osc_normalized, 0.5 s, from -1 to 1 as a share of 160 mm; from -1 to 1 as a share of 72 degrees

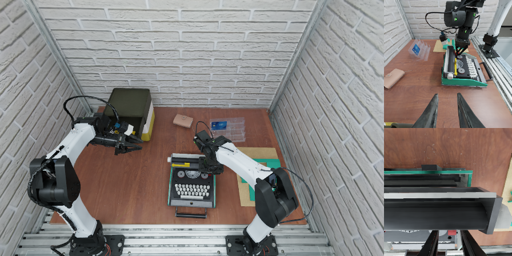R 270 -145 104, 11 0 -99, -5 -100 -1, 31. L 333 156 225, 2 -94 -34, -100 -2 0, 31. Camera -124 -56 905, 63 -1 -78, 0 -100 1

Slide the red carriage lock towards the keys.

[-0.003, 0.001, -0.002, 0.000, 0.000, 0.000, 0.35, -0.001, 0.000, -0.002, 0.000, 0.000, 0.000, 0.34]
